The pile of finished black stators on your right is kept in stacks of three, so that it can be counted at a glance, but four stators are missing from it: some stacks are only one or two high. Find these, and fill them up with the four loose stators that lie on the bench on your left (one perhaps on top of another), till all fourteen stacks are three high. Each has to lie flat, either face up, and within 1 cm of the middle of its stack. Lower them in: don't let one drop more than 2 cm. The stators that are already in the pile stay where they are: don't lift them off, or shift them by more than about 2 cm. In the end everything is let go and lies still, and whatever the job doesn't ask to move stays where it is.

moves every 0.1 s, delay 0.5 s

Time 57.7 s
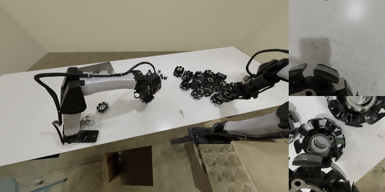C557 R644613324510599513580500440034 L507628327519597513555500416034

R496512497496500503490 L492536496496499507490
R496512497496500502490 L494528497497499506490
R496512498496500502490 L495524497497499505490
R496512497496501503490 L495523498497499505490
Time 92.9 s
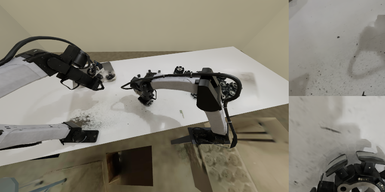C557 R504636326497600506569498572034 L432597334515593532590500456047

R528441522507507509490
R531447522507507509490
R535454518507507507490
R539465515505507505490
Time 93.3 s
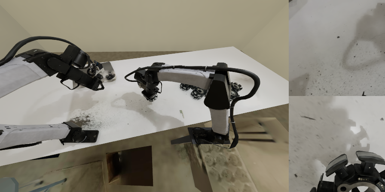C557 R510624330497600507573498568034 L432597334515593532590500456047

R541471514505507504490
R542476514505507504490
R542476515505507505490
R541476516506507505490
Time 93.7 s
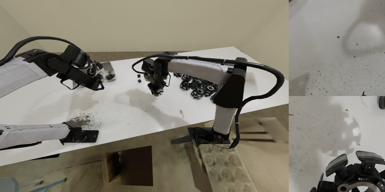C557 R520614336495600509579498561034 L432597334515593532590500456047

R540476516507507505490
R539478515507507505490
R539478515507506505490
R540479516507506505490
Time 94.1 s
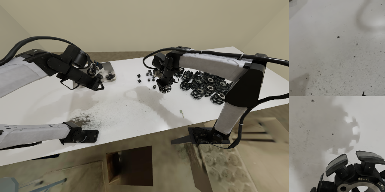C557 R534612340497600508585498552034 L432597334515593532590500456047

R540479516507506504490
R539480515507505504490
R539481515507505503490
R539483514507504503490
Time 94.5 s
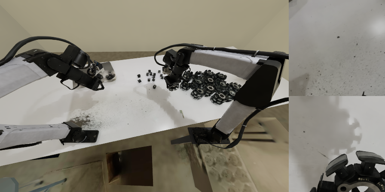C557 R547611345498600509591498542034 L432597334515593532590500456047

R539485515507504503490
R537488513507502503490
R532489512507501503490
R525488509507500502490
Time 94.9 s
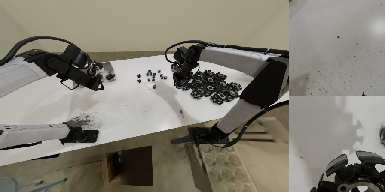C557 R561611350498600509594499533034 L432597334515593532590500456047

R519487508507499502490
R515488507507498502490
R513488506507498502490
R512489505507498502490
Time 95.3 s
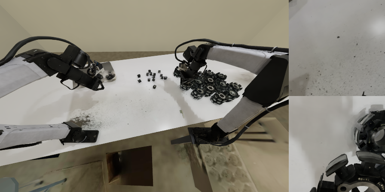C557 R574613355499600509597499525034 L432597334515593532590500456047

R510488505507498502490
R509487505506498502490
R508486505506498502490
R508488505506498501490
